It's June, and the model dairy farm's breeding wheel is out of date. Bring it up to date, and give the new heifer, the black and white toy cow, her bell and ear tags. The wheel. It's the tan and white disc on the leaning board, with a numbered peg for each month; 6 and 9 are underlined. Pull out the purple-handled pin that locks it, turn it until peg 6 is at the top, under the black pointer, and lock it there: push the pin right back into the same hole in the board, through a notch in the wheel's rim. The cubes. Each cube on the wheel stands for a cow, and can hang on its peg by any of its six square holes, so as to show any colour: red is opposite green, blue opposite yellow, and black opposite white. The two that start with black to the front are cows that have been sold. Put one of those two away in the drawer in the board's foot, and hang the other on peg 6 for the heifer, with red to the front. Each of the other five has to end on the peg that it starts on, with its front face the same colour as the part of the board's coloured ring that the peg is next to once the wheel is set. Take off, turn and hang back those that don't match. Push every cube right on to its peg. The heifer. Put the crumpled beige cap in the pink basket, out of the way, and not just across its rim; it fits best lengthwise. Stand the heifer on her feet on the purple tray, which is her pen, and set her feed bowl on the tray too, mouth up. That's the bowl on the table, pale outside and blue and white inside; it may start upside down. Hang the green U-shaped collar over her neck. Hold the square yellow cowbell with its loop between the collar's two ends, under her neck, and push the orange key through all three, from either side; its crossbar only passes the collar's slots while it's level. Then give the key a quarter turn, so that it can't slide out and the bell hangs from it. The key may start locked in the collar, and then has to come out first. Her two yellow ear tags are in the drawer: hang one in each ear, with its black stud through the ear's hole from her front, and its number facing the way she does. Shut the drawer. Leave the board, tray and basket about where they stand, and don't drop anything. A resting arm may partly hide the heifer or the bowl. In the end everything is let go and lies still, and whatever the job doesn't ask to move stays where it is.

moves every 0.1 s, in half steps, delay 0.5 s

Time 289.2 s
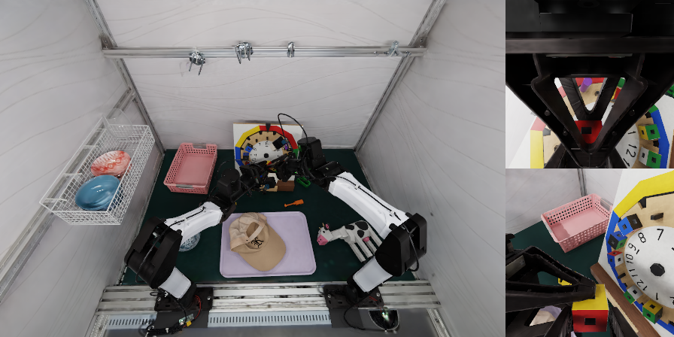C550 R518645377426548547557508582034 L516645379568502573535587465026

R498494501
R500496500
hold
hold
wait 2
R500498500499500498482
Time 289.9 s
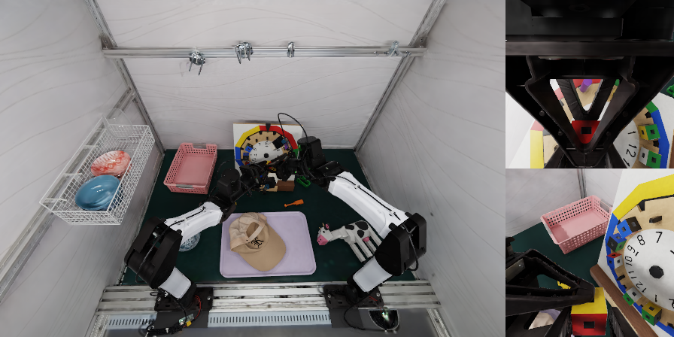C550 R517645378425547547557508582034 L516645379568502573535587465026

R500498500499500498482
R500500500499500498490
R503504501497500499492
R502504499497500499492
R502504499497500499492
R502504499
R502504499
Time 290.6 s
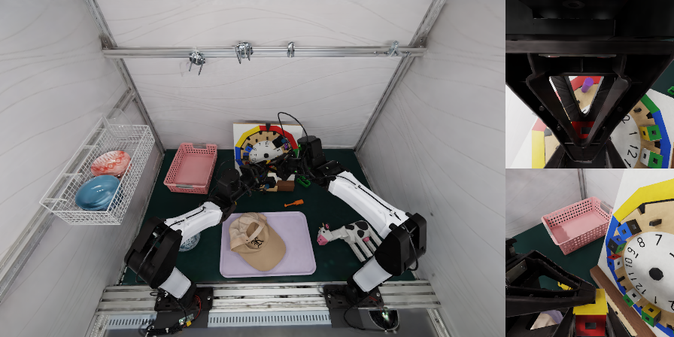C550 R517644378425547547556507582025 L516644379568502573535587465026

R503504501
R503504501
hold
R499504498
R499504498
R499504498
R499504498
R499504498
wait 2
L499502498500500500514
L499502498500500500510
L499500498500500500507
hold
R500494500
R500494500
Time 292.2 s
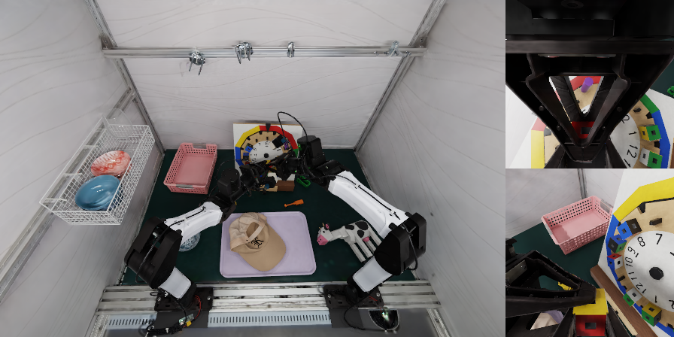C550 R517644378425547547557508582025 L516644379568502573535587465027

R500494500 L493504493
R499494498 L487506487496500498500
R504492502503502501490 L465516475486496497500
R510490505506506501490 L443516465479494497500
R518482517508518502490 L410522469461484491500
R522474528514530503490 L390534479445476487500
R532468551519556504490 L380540490436470484500
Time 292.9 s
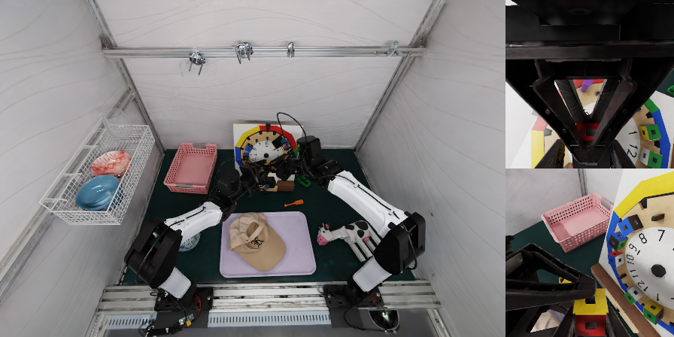C550 R517645378426548546557509582025 L516645379568503573534587465036

R538460573526580507490 L377546496433468483500
R535460579530594510490 L404534501448474485500
R537464585532602510490 L433512502466482488500
R538478587530606510490 L471490502485492491500
R537498590528608506490 L489472502500498493500
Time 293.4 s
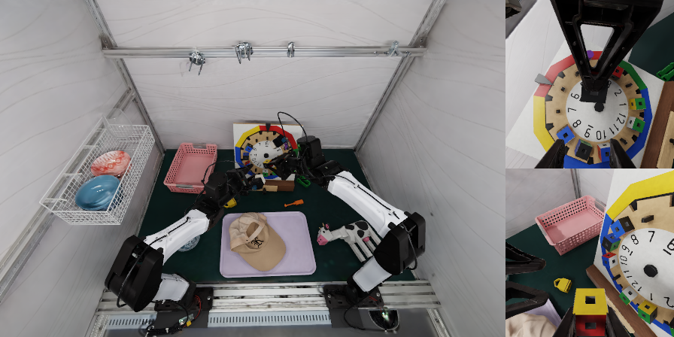C550 R519645381431547555565506576025 L499646375560514579543578454036

R530496582525602506490 L500470500503502493500
R527482573528594506490 L502472499504502495500
R513474555524568508490 L500472500504502495500
R501476539519542507490 L500472500506502494500
R506482520512526504490 L500474500506502494500
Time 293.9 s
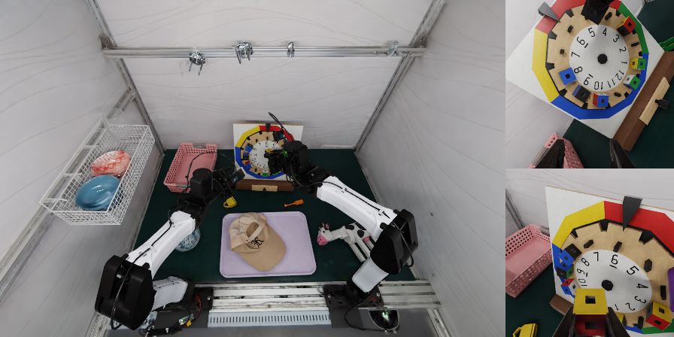C550 R518642392462536585591499541025 L485651376549529582553565446036

R508484509508516502490 L500474500506500494500
R509486504507512503490 L500474500504500495500
R507488500506510501490 L500478500504500495500
R506490501506508501490 L500488500
R506490501506508501490
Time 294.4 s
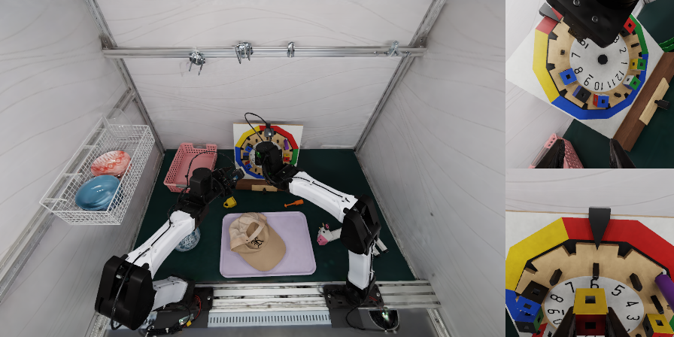C550 R516644405498526596600498502025 L485650376550529582553565445036

R503492501504506502490
R501494502 L501504502
L501504502
hold
R500506500 L500504500
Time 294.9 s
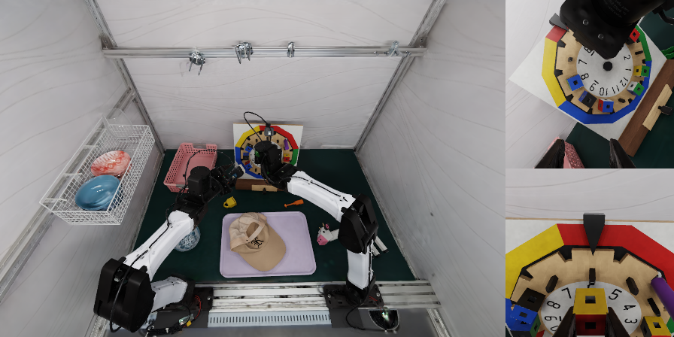C550 R516643405501525597600498499025 L485647376551525582555565447036

R500506500 L500504500
R500504500 L500506500
R500504500 L500506500
R500504500 L500506500
R500504500 L500506500
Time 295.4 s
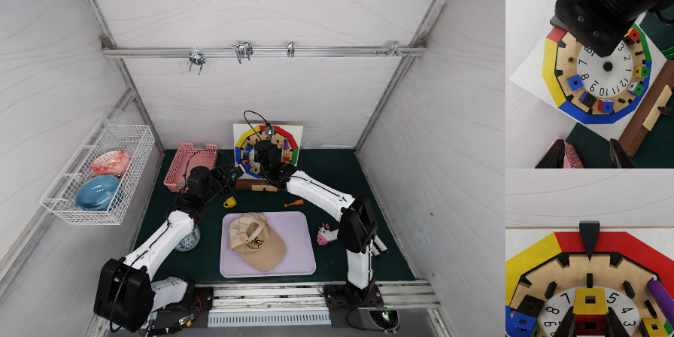C550 R517642405503523597600499497025 L485646376551525583555565447036

R500504500 L500506500
R500498507504500500490 L500506500
R501490513512500500490 L500506500
R502496515512500500490 L500506500
R507508515507500496490 L500506500
R507516512503500493490 L500506500
R508516509501500494490 L500506500
R510514508 L500506500
R510512508 L500504500
R510510508
R509512506499502494490
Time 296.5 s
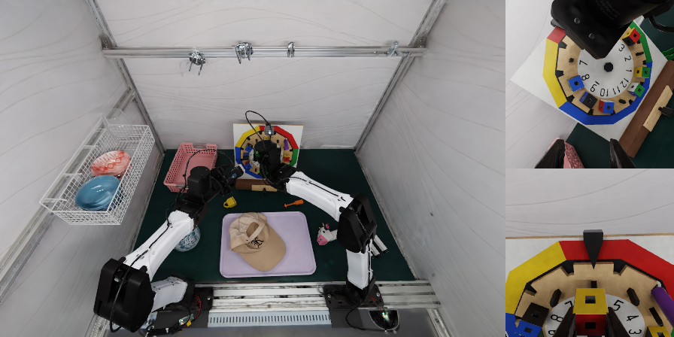C550 R516640406502518598600501498025 L485646376551525583555565447036

R508512505
R504510502
R503506501
hold
hold
